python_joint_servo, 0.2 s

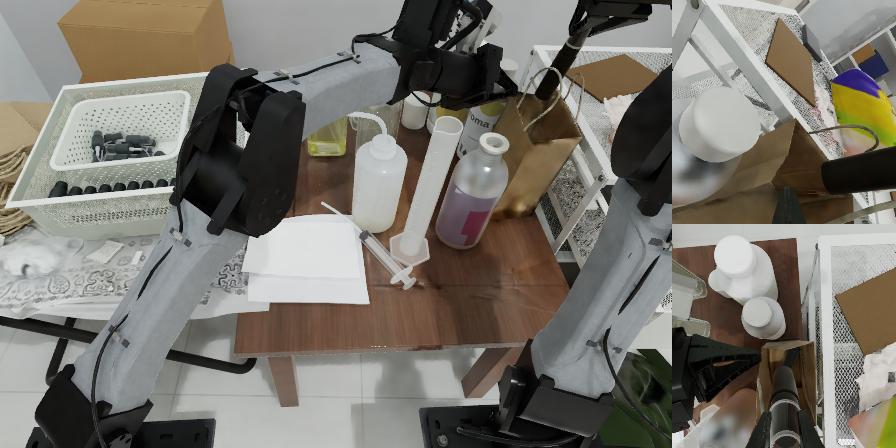R joints -19 111 133 -86 -8 -13, 408 -344 299, 45 0 -89, -6 -100 -3, 17. L joints -42 146 134 -11 39 -34, 440 -300 186, 12 -94 -32, -61 -32 72, 0. Camera -98 -1 554, 62 -5 -78, -5 -100 2
right.servo_j([-0.324, 1.938, 2.322, -1.510, -0.141, -0.225])
right.gripper.move(0.017)
left.servo_j([-0.726, 2.557, 2.333, -0.194, 0.677, -0.595])
left.gripper.move(0.000)

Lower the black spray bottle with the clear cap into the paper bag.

right.servo_j([-0.326, 1.928, 2.296, -1.498, -0.142, -0.225])
right.gripper.move(0.002)
left.servo_j([-0.730, 2.557, 2.319, -0.215, 0.671, -0.595])
